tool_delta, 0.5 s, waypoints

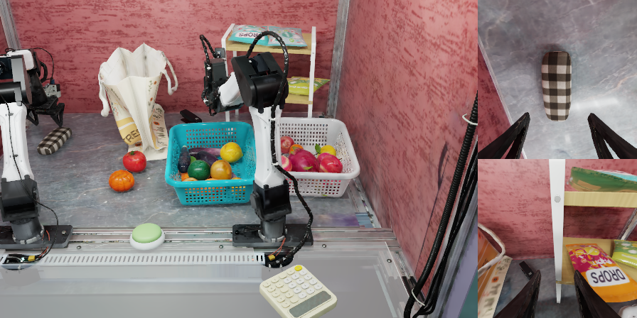R -47 523 1363, 8 11 99, 100 -3 -8, 50. L -636 667 1336, 4 98 22, 99 -1 -16, 84. Camera 761, 0 52 86, 100 0 0

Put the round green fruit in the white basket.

R474487370512442480501 L500500500500500500501
